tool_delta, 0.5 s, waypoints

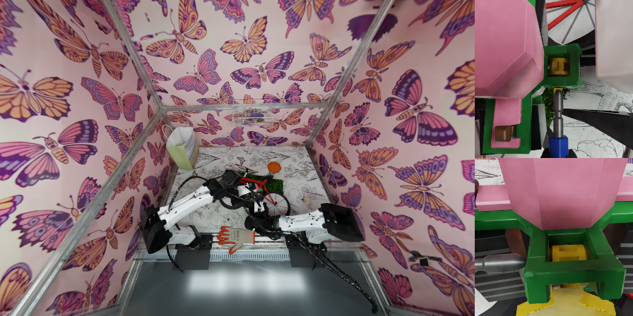R 88 765 303, -15 37 92, 99 0 17, 56. L 25 704 301, 57 81 12, 20 1 -98, 10. Camera 883, -1 77 64, 100 2 0

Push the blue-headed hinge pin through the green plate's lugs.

R500500500500500500459 L498499501498500499490
